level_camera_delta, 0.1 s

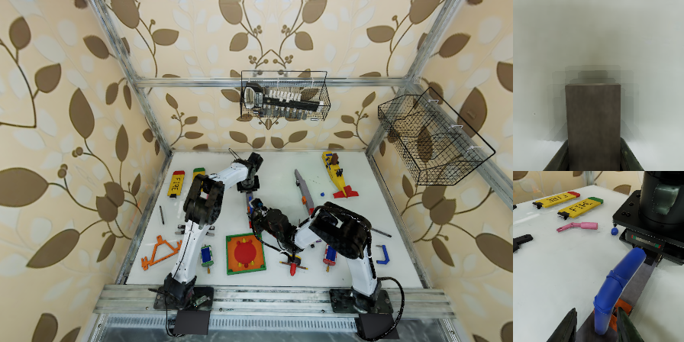R -38 808 443, -65 33 68, 72 0 69, 33. L -58 852 594, -2 96 27, 99 -1 13, 34. Camera 871, -2 77 64, 100 2 0

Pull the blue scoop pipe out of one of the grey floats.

R500498502500501500501 L504500498500501500466
